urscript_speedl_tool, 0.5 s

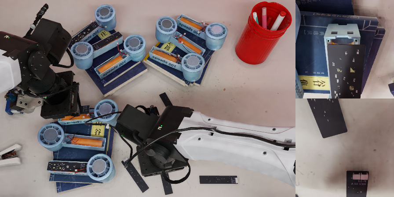R 33 681 157, -5 100 0, 98 5 22, 42. L -166 618 275, 24 97 1, -4 0 100, 19. Camera 711, 1 90 44, 100 -1 0

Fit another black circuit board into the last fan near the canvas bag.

speedl(in_tool([-0.001, 0.000, 0.021, 0.01, 0.00, 0.00]), a=5) # right
rq_move(136) # right
speedl(in_tool([-0.011, 0.001, 0.018, 0.00, 0.00, 0.01]), a=5) # left
rq_move(255) # left
